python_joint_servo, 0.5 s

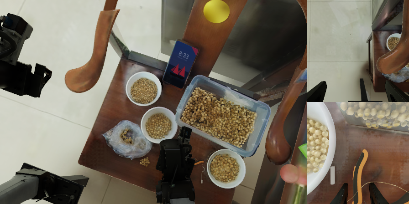R joints 25 70 24 -19 10 20, 236 -134 14, 46 2 -89, 5 -100 0, 34. L joints 14 77 98 -83 6 12, 276 260 307, 49 0 -87, 0 -100 0, 92. Camera 165 -81 871, 23 8 -97, 34 -94 0
right.servo_j([0.435, 1.218, 0.420, -0.324, 0.176, 0.346])
right.gripper.move(0.034)
left.servo_j([0.237, 1.336, 1.712, -1.448, 0.108, 0.210])
left.gripper.move(0.092)

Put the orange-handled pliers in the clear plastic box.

right.servo_j([0.435, 1.219, 0.419, -0.319, 0.168, 0.346])
right.gripper.move(0.016)
